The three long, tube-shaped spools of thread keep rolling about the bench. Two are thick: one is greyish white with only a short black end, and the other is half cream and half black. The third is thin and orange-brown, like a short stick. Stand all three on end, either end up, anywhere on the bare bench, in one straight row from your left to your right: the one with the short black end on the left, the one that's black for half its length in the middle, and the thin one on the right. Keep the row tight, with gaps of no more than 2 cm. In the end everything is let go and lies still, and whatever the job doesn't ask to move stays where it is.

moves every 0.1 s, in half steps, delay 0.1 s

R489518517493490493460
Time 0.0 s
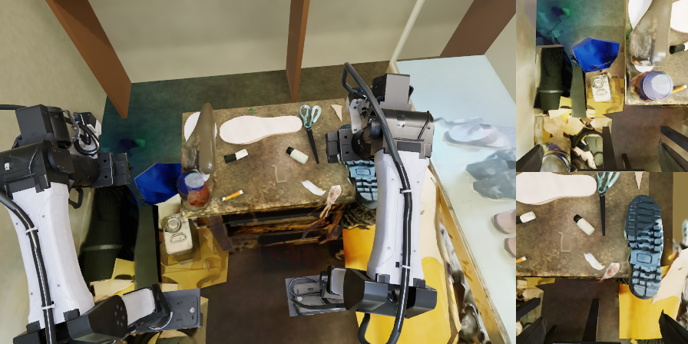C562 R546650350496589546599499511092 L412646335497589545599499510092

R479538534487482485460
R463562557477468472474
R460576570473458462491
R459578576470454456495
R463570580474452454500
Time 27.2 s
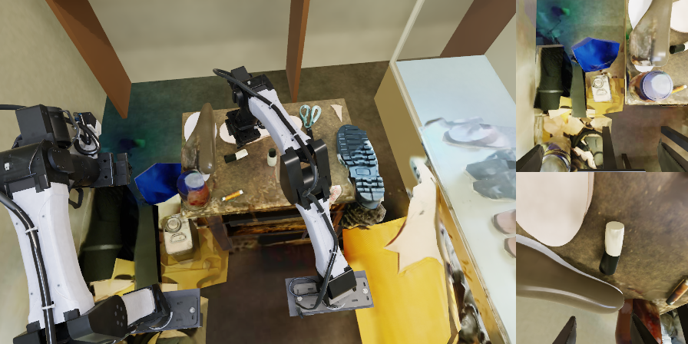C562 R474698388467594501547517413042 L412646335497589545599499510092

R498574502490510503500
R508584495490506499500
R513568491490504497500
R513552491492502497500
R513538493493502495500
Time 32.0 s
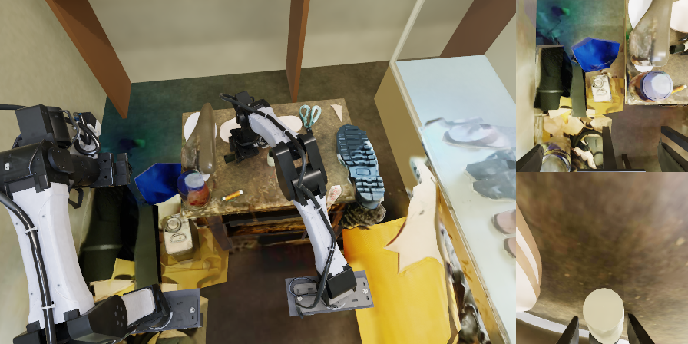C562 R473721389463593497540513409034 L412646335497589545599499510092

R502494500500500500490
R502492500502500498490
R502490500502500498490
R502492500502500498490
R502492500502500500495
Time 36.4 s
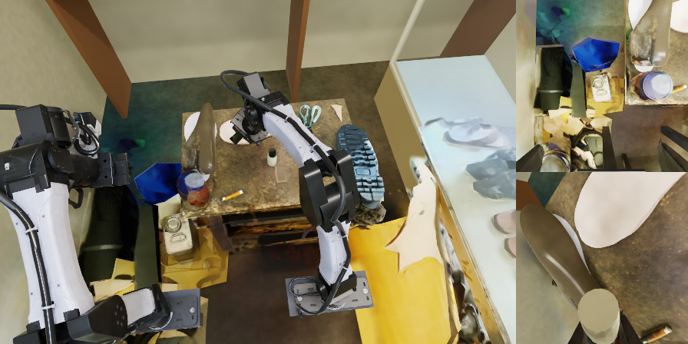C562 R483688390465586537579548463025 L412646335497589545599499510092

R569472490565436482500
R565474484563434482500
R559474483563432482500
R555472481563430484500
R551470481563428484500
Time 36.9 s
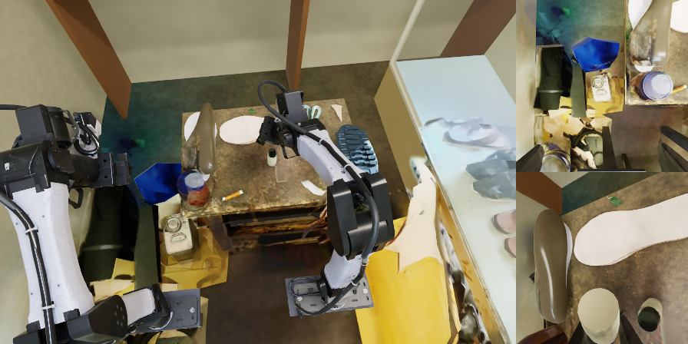C562 R499687389461573556589545504025 L412646335497589545599499510092

R546472480563428484500
R542474478567426486500
R536486477567424486500
R532496475567424486500
R512516479569424488500
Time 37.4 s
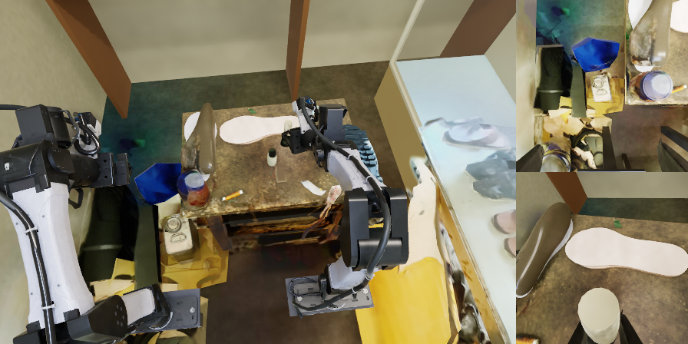C562 R516688387445554564582522552025 L412646335497589545599499510092

R494536482569424488500
R476572480555430489500
R468590479543438492500
R468584483530456497500
R471574485518470500500
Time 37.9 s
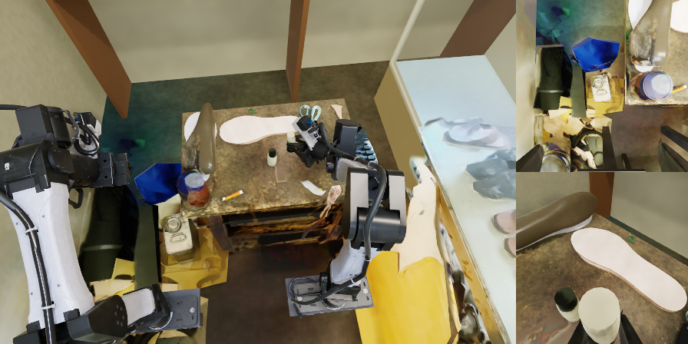C562 R517699387429539559562493578025 L412646335497589545599499510092

R477552486508480503500
R479536488503486506500
R483518491503488506500
R485510491501488506500
R485506491501488506500
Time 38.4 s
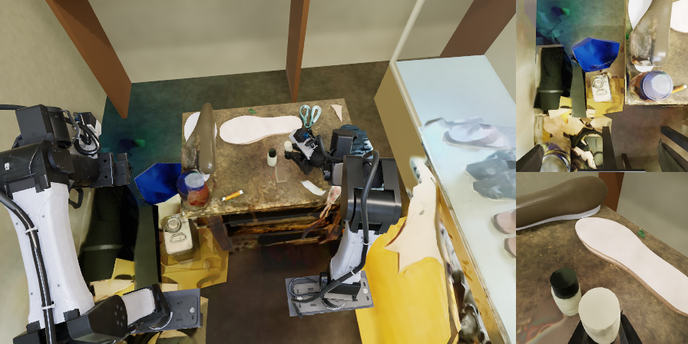C562 R516708387427537557557488581025 L412646335497589545599499510092

R485504491501488506500
R485504491501490506500
R485504491501490506500
R485504491501490506500
R485504491501490506500
R485504491501490506500
R485504491501490506500
R485504491501490506500
R485504491501490506500
R485504491501490506500
R485504491501490506500
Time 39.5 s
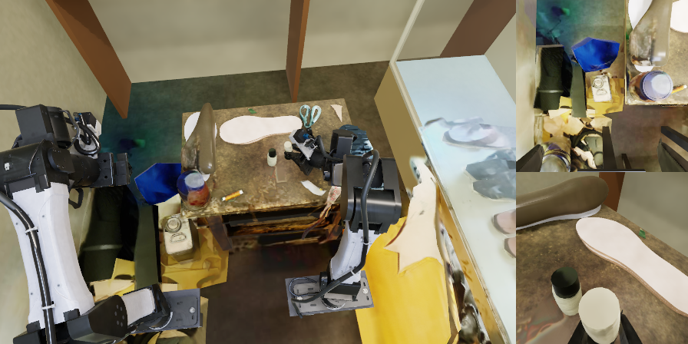C562 R516708386426537557557488581025 L412646335497589545599499510092

R487504493499490506500
R487502493501492506500
R490502495500492504500
R490502495500492504500
R489502493498492504500
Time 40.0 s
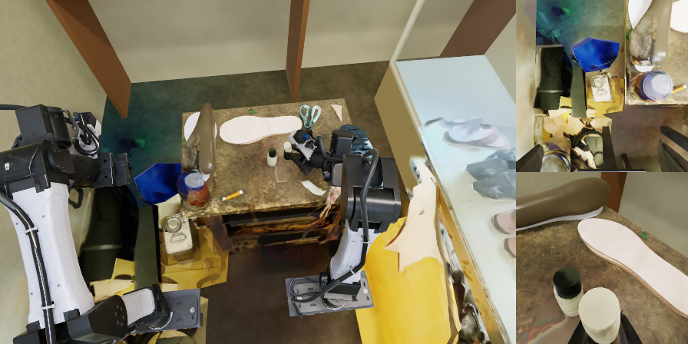C562 R516708386426536556556488582025 L412646335497589545599499510092

R490502495498492504500
R490502495498492504500
R490502495500494504500
R490500495500494504500
R492502495498494504500
R490502495498492504500
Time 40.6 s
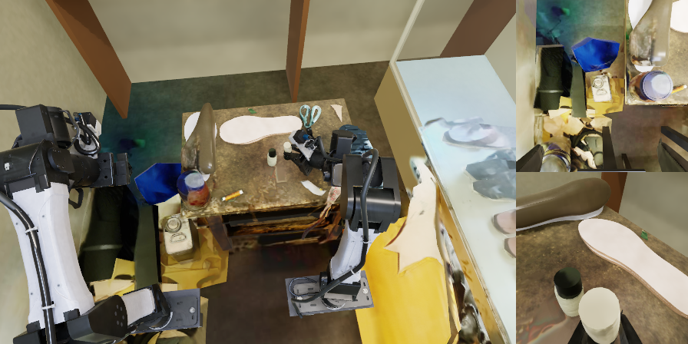C562 R515708386426536556556488582025 L412646335497589545599499510092

R490502495498492504500
R485506493498492504500
R481508492497492506500
R477512490497490506500
R475512488497490506500
R479514490497490506500
R483518491497492506500
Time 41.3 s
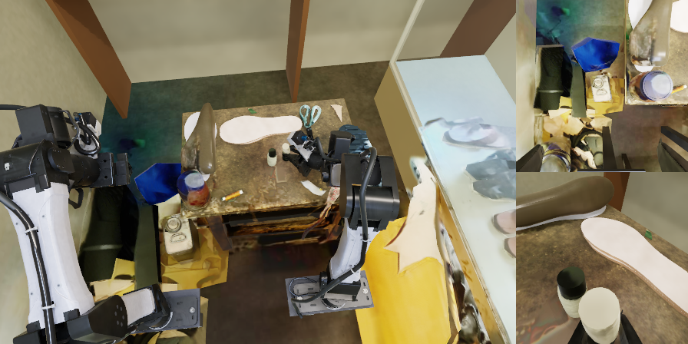C562 R514709385425536555555489583025 L412646335497589545599499510092

R485516493497492506500
R485516491497492506500
R485516491497492506500
R485514491496492504500
R487516491496494504500
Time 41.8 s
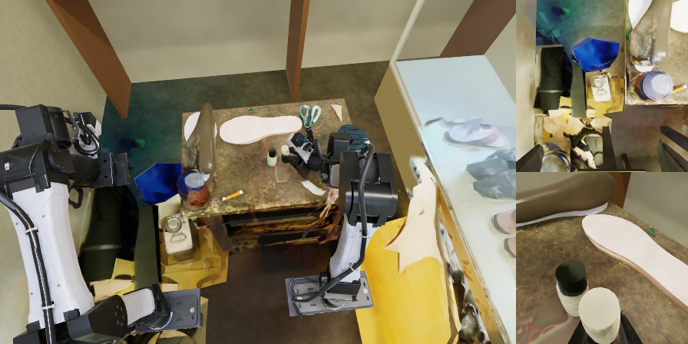C562 R514712386424536554554490583025 L412646335497589545599499510092

R487516491498494504500
R487518491498494504500
R487520491496494504500
R487520493498494504500
R487516493498494504500
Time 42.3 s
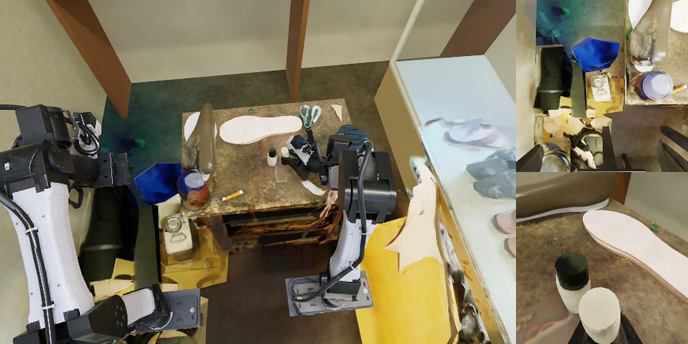C562 R514714385424536554554489583025 L412646335497589545599499510092

R487520491496494504500
R500500500500500500500
hold
hold
hold
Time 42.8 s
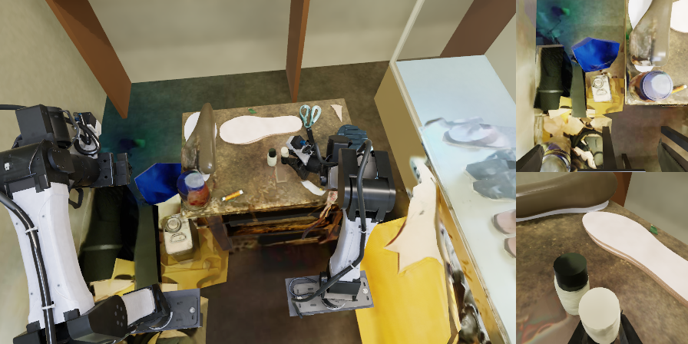C562 R514714386424535554554488583025 L412646335497589545599499510092

R500500500500500500540
R500500500500500500540
R498500498500500500532
R498498498500498502512
R498498498500498502506
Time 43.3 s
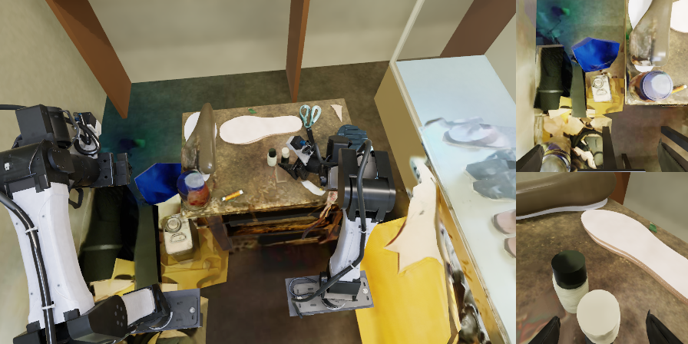C562 R514715386425536555555488583072 L412646335497589545599499510092

R496496500
R496496500
R496494500
R496496500
R496496500
R496496500
R496496500
R496494500
R496496500
R496496500
R498496500
R498496500
R496496500
R496496500
R496496500
R496496500
R498496500
R496496500
R496496500
R498496500
R498496500
R496496500
R498496500
R498496500
R498496500
R498496500
R496496500
R498496500
R517466486
R536434475
R553408467508498499500
R563394468518498498500
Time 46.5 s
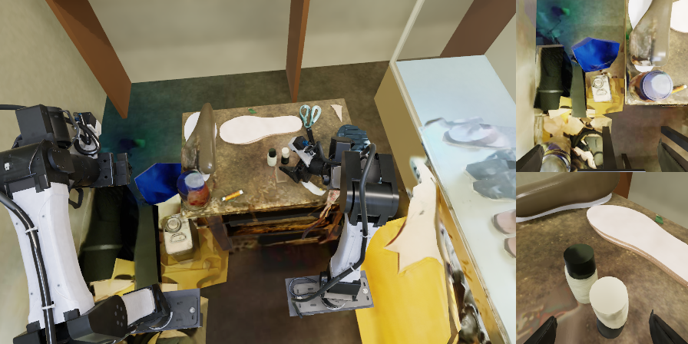C562 R516713382424539552555495583075 L412646335497589545599499510092

R545412466506506499500
R527426467492516501500
R493444468470532503500
R471464470452550504500
R456486474438562505495
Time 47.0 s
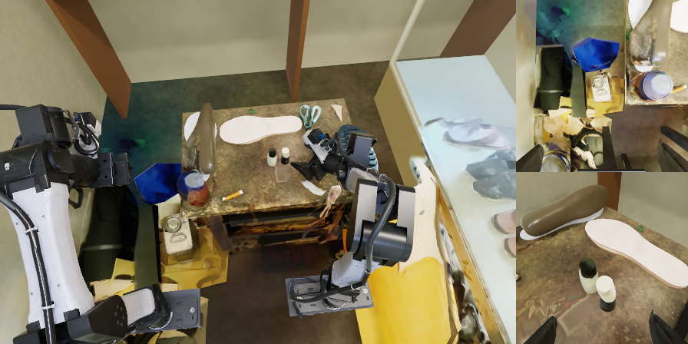C562 R521696374430543557565503576075 L412646335497589545599499510092

R454500478430570508495
R462508483428578506490
R467508487430582504490
R467496495434584504490
R467476509442584503490
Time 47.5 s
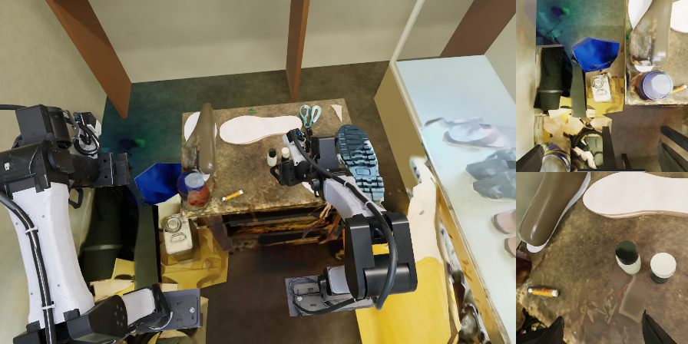C562 R506700364450572548586535538059 L412646335497589545599499510092

R465466513448584503490
R461474511448584503490
R458486506444584503490
R454490504442584505490
R450486504444582505490
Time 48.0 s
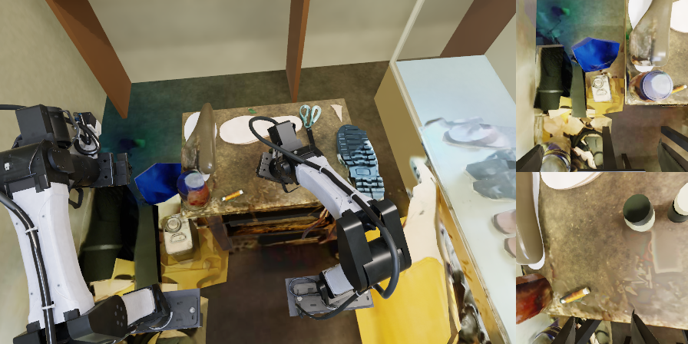C562 R497698360468589532592538487042 L412646335497589545599499510092

R444484503446580505494
R440486499446578505500
R438488497446578507500
R433492494445576509500
R429496488441576509500
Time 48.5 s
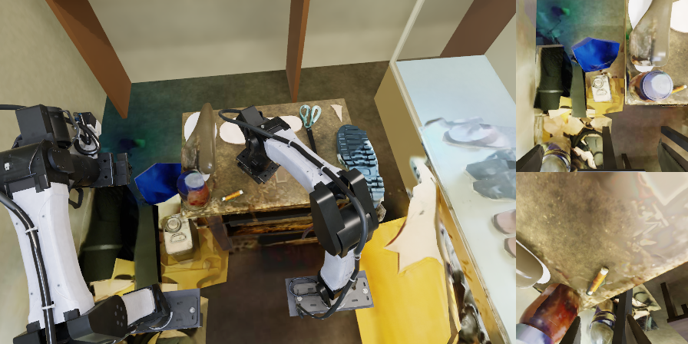C562 R486697357477597505573520435035 L412646335497589545599499510092

R429510486447566509500
R432524486455556508500
R449546488470538507500
R463562491484522503500
R479570494492512501500
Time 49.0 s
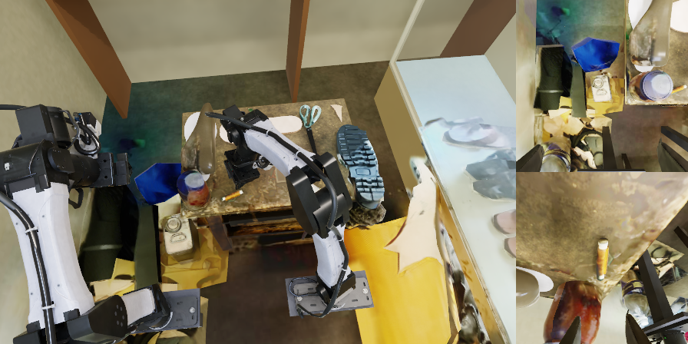C562 R473703356470594487544501410035 L412646335497589545599499510092

R497580486492506497500
R503568488492502495500
R505550490493500495500
R501532494
R502522496
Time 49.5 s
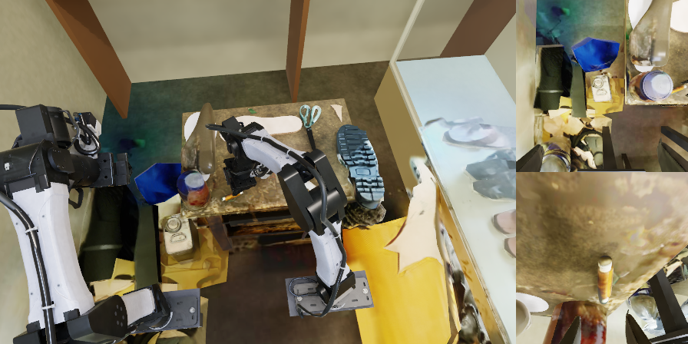C562 R473712354470594485542499409035 L412646335497589545599499510092

R502518496
R501518494
R502518496
R501518494
R502518496
R502518496
R501518494
R502518496
R502518496
R502516496
R502516496
R502516496
R502518496
R502516496
R502514496
R502512496
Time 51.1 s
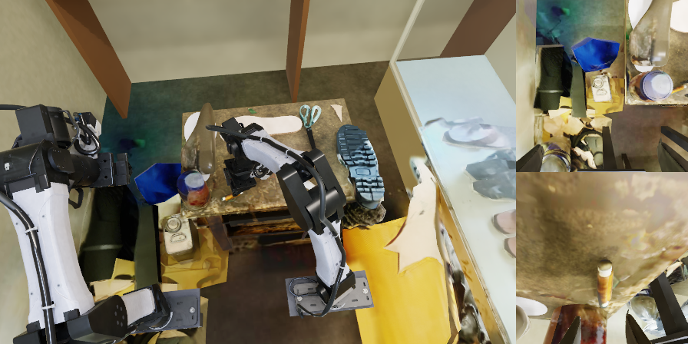C562 R473714354470594484542498409035 L412646335497589545599499510092

R502512496
R502512496
R502510496
R502510496
R502510498
R502510498
R502508498
R502508498
R502508498
R502514498
R504520498500502496500
R506520495
R506520497
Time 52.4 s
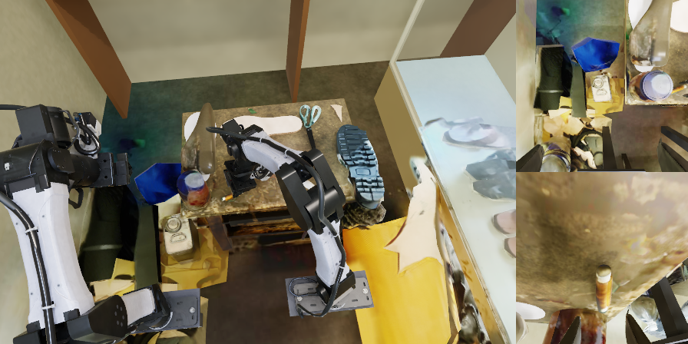C562 R473716354471594484541497409035 L412646335497589545599499510092

R504520500
R504518500
R504520500
R504520500
R504518500
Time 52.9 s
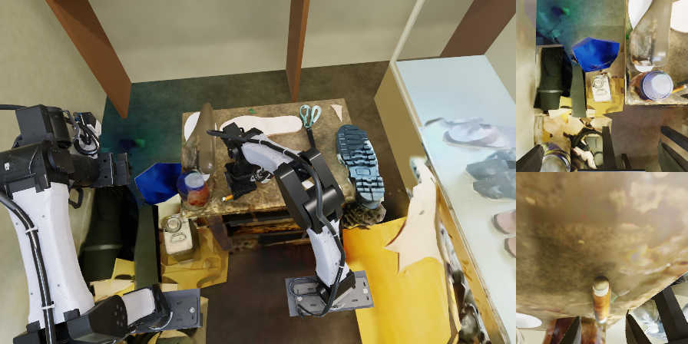C562 R473718354470594484541497409035 L412646335497589545599499510092

R504520500
R504520500
R504518500
R506520499
R504520500
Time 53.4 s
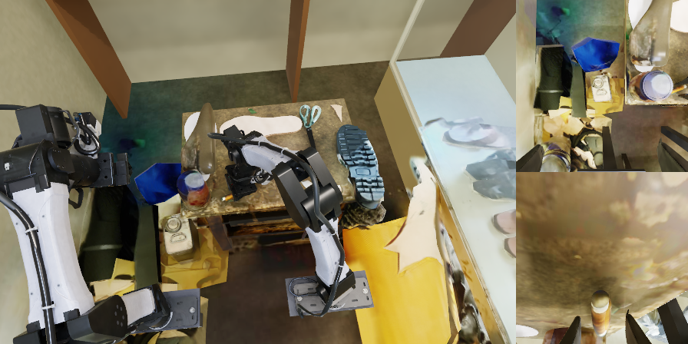C562 R473721354470594484541497409035 L412646335497589545599499510092

R504518500
R504520500
R504520500
R500500500500500500500
hold
R502500500
R502498502
R502496502
R502494502
R502492502
R502490504
R502488504
R504486504
R504486504
R502486504502500500495
R502486504502500500495
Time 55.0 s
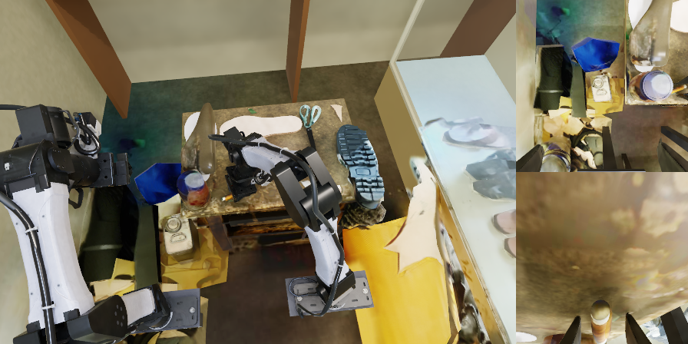C562 R473723353470594484541497409032 L412646335497589545599499510092

R503486506502500500490
R503486506502500500490
R503486506502500500490
R503486506502500502490
R503486506502500502491
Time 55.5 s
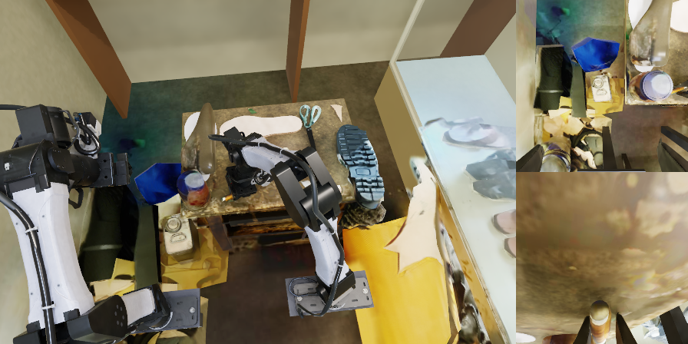C562 R473723353471594483541497409015 L412646335497589545599499510092

R503486506502500502493
R503486506502500502493
R503486506502500502495
R501486506502500502495
R499486506504500502505
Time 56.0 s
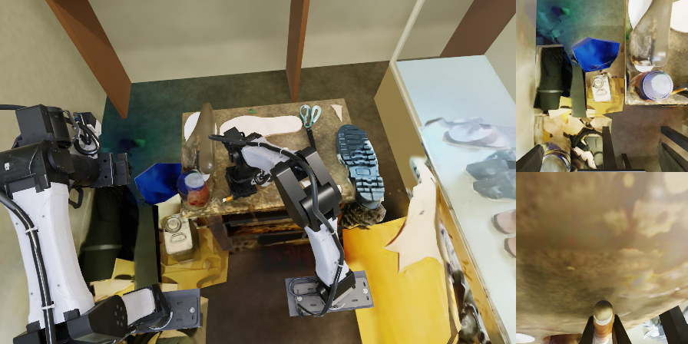C562 R473723353471594483541496409012 L412646335497589545599499510092

R497486506
R497486506
R499486508
R499486508
R499486506
R497486506
R499486506
R499486508
R499486508
R499486506
R497486506
R499486506
R499486506
R499488506
R499488506
R499486506
R499486506
R499486508
R499486506
R499488506
R499486506
R499486506
R499488506
R499486506
R499436506
R499386506
R490352519510500505500
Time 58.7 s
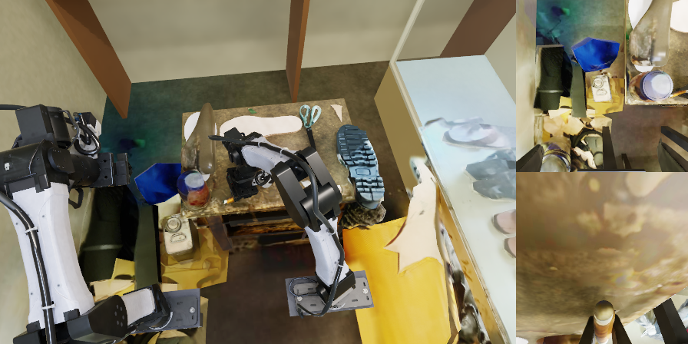C562 R476719350475594477541489409013 L412646335497589545599499510092

R483344532517500511500
R495372531525490508500
R506400526533480505500
R525420530548464502500
R541424537560454499500
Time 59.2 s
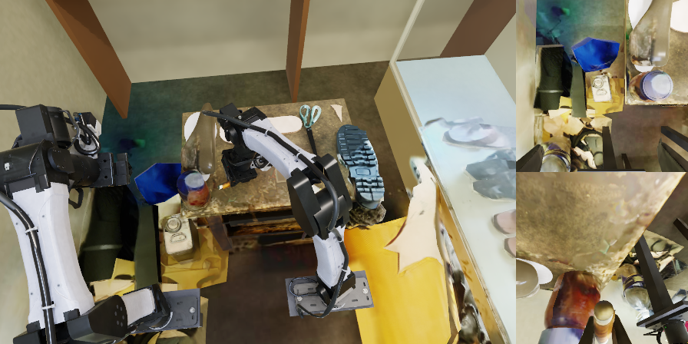C562 R474696353471595487547502412013 L412646335497589545599499510092

R560438541568446494500
R576460541568444492500
R586484541567442486500
R586494539565440484500
R584494537565440482500
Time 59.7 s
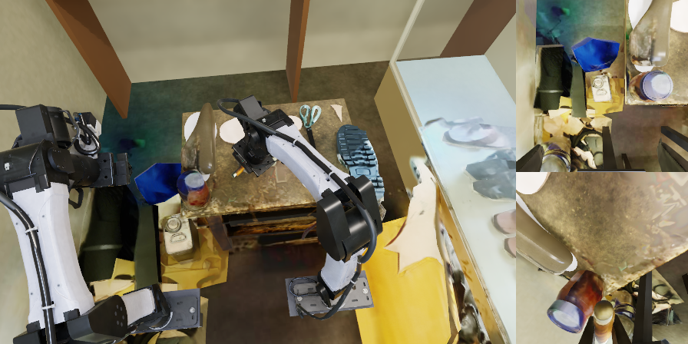C562 R484687360469594516569534436013 L412646335497589545599499510092

R583492535565438484500
R581492533567438484500
R577492531565436484500
R571492526563436484500
R564494524563434484500
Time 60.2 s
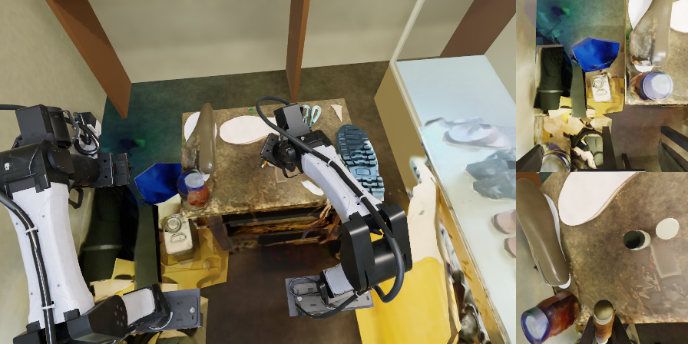C562 R501685369464582544586548480013 L412646335497589545599499510092

R560492521563432486500
R558490519563430486500
R554490519565430488500
R548488518567428490500
R542500518565428490500
